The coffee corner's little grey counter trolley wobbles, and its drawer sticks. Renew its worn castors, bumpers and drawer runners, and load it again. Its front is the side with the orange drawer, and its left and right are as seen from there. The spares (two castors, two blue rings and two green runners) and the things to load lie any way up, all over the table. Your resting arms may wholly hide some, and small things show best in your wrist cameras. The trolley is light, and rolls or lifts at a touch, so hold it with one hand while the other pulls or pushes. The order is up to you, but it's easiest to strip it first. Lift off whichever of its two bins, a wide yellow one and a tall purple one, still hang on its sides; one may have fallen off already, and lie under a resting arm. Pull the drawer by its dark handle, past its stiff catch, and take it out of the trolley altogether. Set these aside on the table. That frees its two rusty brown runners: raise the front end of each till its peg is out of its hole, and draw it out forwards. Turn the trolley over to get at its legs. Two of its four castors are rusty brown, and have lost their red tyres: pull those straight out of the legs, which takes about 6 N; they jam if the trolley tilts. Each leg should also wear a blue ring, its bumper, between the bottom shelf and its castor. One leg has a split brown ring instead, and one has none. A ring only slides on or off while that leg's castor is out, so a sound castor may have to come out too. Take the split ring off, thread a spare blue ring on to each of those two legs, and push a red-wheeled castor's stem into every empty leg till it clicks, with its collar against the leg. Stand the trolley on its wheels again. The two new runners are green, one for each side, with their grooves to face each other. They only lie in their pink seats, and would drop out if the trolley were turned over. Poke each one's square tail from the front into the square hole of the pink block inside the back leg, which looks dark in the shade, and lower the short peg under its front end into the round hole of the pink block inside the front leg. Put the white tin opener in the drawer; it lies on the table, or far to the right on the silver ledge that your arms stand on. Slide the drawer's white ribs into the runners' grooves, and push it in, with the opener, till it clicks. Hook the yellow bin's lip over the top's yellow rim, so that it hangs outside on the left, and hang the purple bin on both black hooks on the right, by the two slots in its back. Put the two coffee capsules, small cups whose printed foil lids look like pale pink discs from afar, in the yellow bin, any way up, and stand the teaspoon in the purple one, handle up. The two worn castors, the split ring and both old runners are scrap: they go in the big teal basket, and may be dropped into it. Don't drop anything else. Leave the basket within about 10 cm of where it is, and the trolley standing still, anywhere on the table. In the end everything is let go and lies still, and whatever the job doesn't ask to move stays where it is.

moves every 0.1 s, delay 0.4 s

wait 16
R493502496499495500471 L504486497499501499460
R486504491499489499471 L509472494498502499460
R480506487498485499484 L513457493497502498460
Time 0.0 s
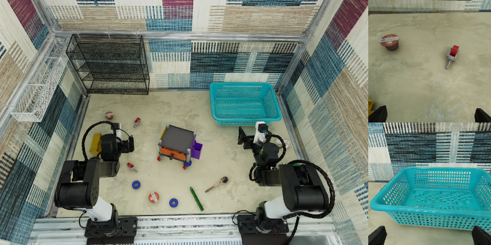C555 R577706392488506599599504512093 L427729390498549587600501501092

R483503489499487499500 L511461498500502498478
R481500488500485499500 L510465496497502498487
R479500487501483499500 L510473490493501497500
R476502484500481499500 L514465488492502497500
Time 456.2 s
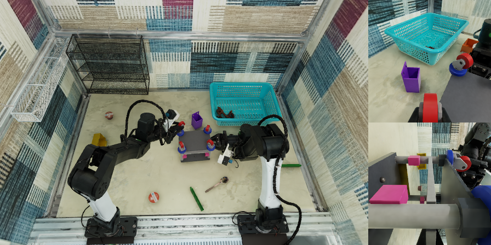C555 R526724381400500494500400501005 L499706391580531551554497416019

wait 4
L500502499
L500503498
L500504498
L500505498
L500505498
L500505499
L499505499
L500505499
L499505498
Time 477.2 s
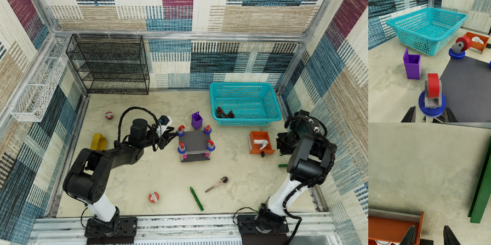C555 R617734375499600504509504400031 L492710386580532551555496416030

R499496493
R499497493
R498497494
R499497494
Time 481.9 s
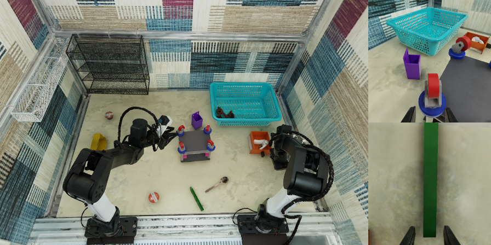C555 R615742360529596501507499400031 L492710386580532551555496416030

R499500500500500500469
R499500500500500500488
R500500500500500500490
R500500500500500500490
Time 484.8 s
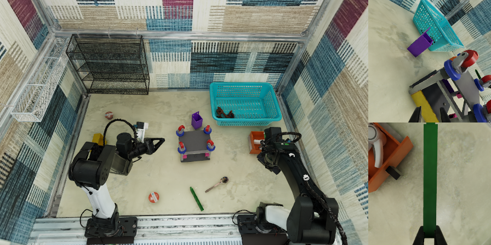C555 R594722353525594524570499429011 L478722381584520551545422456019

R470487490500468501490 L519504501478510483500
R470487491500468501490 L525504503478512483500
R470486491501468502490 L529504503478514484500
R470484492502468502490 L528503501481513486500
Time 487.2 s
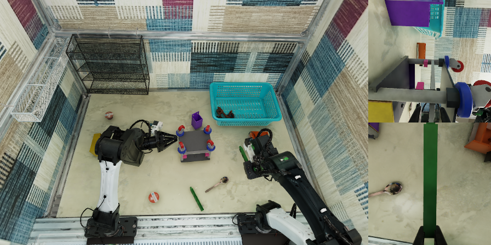C555 R569710342494594534597497525011 L493725386597502522501400504019

hold
hold
hold
hold
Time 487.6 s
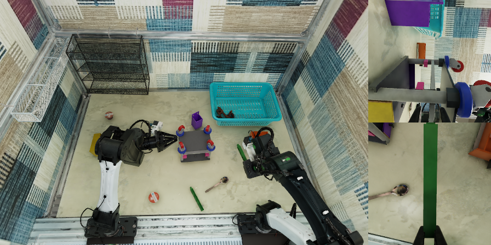C555 R567708343490593535596499528011 L493725386597502522501400504019

L497500500
L495500499
L495500499
L497500499
L497501499
L496501499
L502501495500502500500
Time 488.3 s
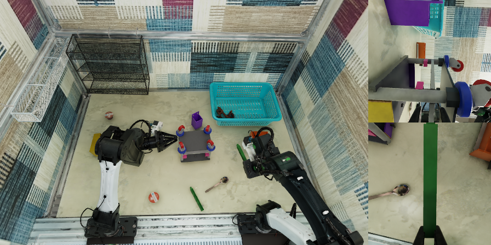C555 R567708343490593535596500528011 L493725386598501522501400503019

L509501491500503500500
L513501488500505500500
L516501487499505500500
L516502486499505500500
L514502488499505500500
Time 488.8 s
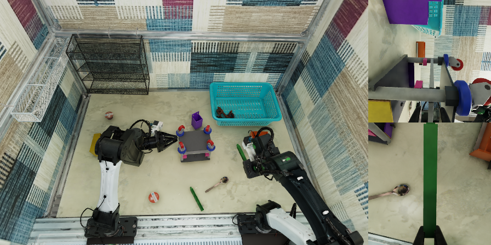C555 R567708343490593535596500528011 L493725386598501521501400503019

L509502492499503500500
L507502492499502501500
L507501493499502500500
L508501492499503500500
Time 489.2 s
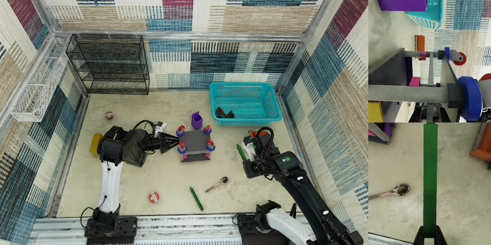C555 R567708343490593535596500528011 L499725382599501515500400502019

L506501494
L506501494
L506501494499502501500
L508502492
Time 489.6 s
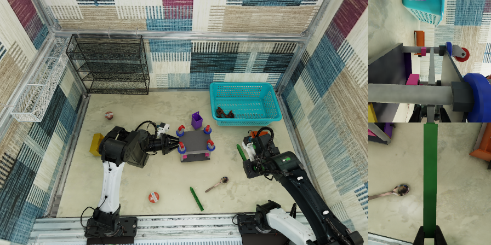C555 R567708343490593535596500528011 L501725380599501513500400502019

L506502494
L504501496
L501502498
L500502499
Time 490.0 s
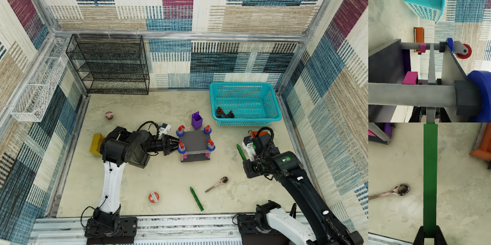C555 R567708343490593535596500528011 L502725379599501510500400502019

L500502499
L500502499
L500502498
L500501498
hold
L500498500
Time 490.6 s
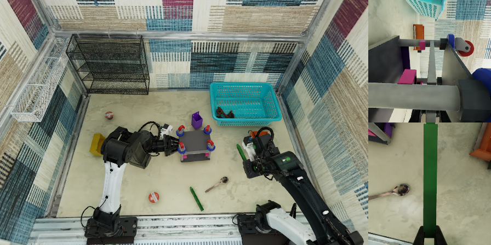C555 R567708343490593535596500528011 L503725378600501509501400503019

L500497501
L500496501
L500496501
L500496501
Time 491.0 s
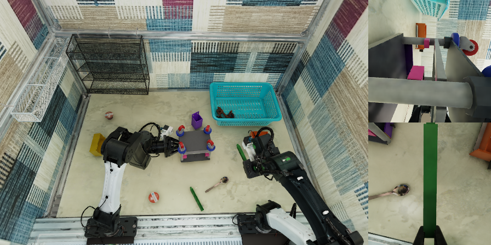C555 R567708343490593535596500528011 L503726377600502509502400504019

L500496500
L500496500
L500498500
hold
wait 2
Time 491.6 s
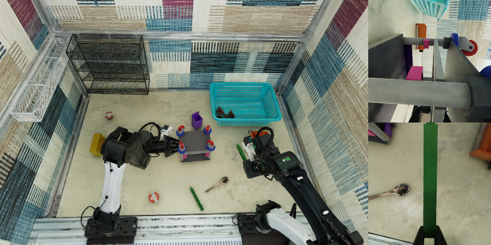C555 R567708343490593535596500528011 L503726377600502509502400504019

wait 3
L500500500500501499482
L500500500500501499482
L500500500500501500495
L500502500
L500502501
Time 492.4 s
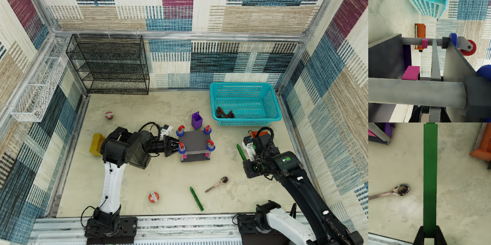C555 R567708343490593535596500528011 L503725377600501509501400503006

L500502501
L500502501
L500502501
hold
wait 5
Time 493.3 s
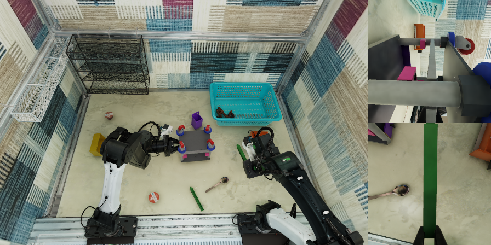C555 R567708343490593535596500528011 L503725377600501509501400502005

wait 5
L500492499
L500482499
L501473500499498500496
L502464500500496500496
L504455499502494499496
L506447499505492498496
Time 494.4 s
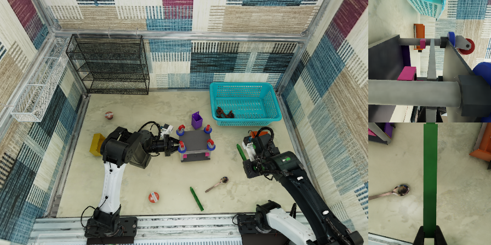C555 R567708343490593535596500528011 L504725378600502509501400503005

L505454500525493500496
L502465501543495503496
L499477501558497505496
L498481500565498507496
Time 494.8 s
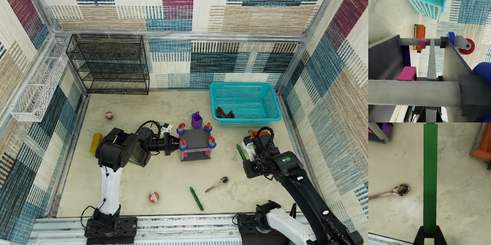C555 R567708343490593535596500528011 L505719377599505512504401510005

L498479500571499507496
L499477499574500508496
L499477499576500508496
L499477499576500508496
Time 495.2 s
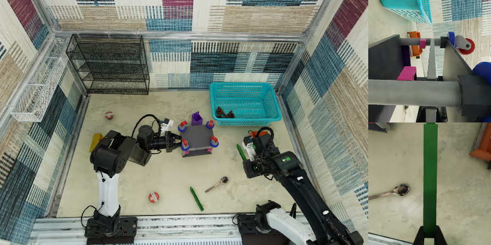C555 R567708343490593535596500528011 L505716378599506515509404475005

L499475499577500507496
L499475499577500507496
L499475499577500507496
L499475499577501508496
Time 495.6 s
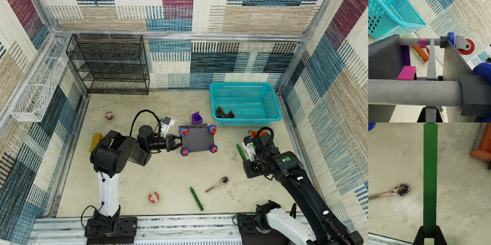C555 R567708343490593535596500528011 L505716378599507516516435425005

L499475499578501508496
L499475499578501508496
L499474499577501507496
L499474499576501507496
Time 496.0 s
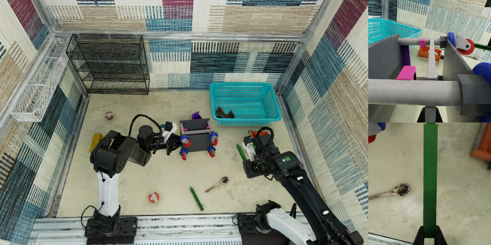C555 R567708343490593535596500528011 L505716378598507516517492402005

L499474499576501507496
L499474499577501507496
L499474499577501507496
L499474499576501507496
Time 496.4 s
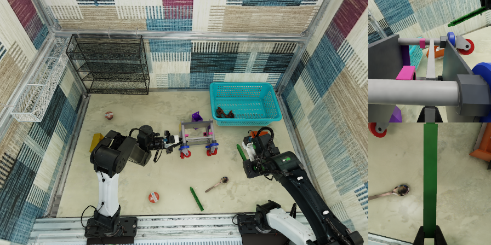C555 R567708343490593535596500528011 L505716378598507516510553416005

L499484499558500504496
L499494499540500501496
L499503499526499499496
L499509499517499498496
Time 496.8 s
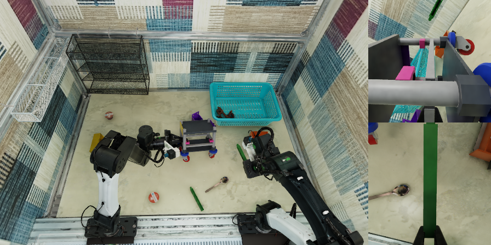C555 R567708343490593535596500528011 L505716378598507517500593463005

L498505499513499497496
L499497499513499496496
L499496499510499497496
L499497499508499497496
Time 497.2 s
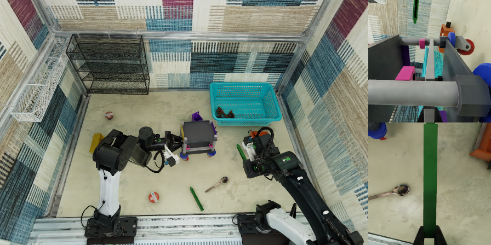C555 R567708343490593535596500528011 L505721378598507517496599486005

L499499500506499498496
L499500500505499498496
L499502500504499499496
L499504500503499499496
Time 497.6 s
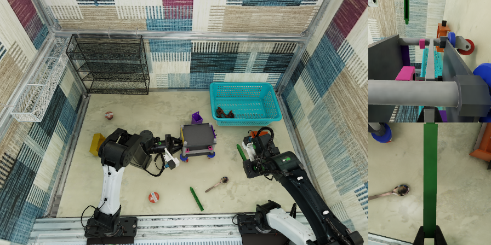C555 R567708343490593535596500528011 L505723378598504517497600493005

L499504500
L499503500
L499502500
L499502500
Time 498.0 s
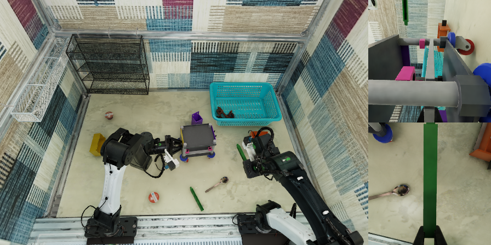C555 R567708343490593535596500528011 L505724378599502517499600497005

L499502500
L499502500
L499502500
hold
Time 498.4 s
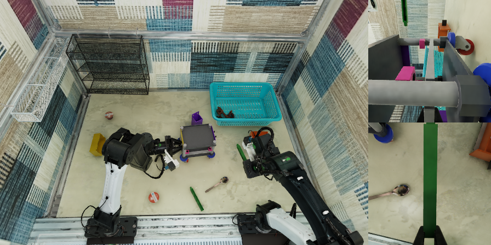C555 R567708343490593535596500528011 L505725378599501517499600498005

hold
hold
hold
hold
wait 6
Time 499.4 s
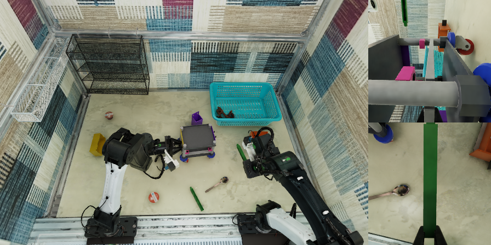C555 R567708343490593535596500528011 L505725378599501517499600499005

R487500492499500498490
R474500484499499497490
R466500479499499496490
R470500477499504495490
R474501478500508494490
R475500480500510494490
R475501481501511494490
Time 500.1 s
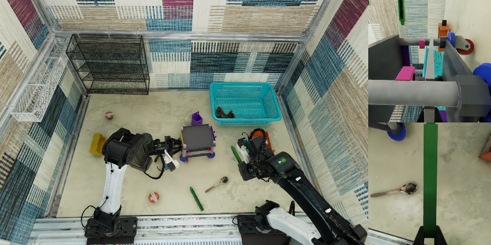C555 R558708339488593535593498537011 L505725378599501517499600499005

R475502483502511494490
R475502483503510494490
R473504490502512495490
R471506496502513496490
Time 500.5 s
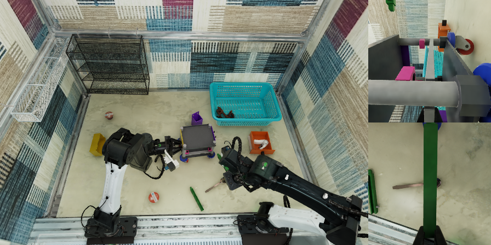C555 R546709331493594533592494540011 L505725378599501517499600499005

R475507501502512497490
R486507515500512500490
R497506526499512503490
R503506532498512504490
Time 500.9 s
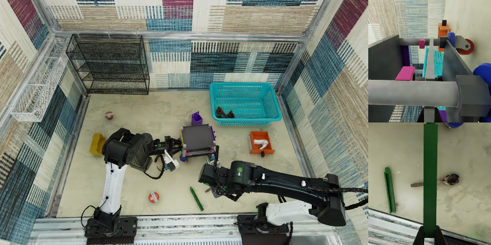C555 R534710326499594533593489535011 L505725378599501517499600499005

R502507526497508503490
R499506514497503502490
R500506510497501501490
R502504509497500501490
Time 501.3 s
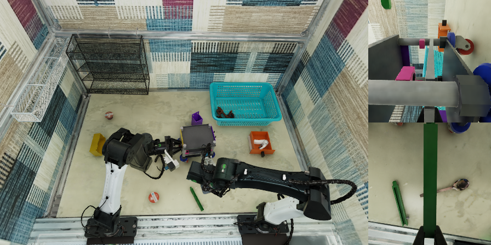C555 R530712333501594533597492522011 L505725378599501517499600498005

R504505510497501501490
R504505508497501500490
R504505506497500500490
R504506506496500499490
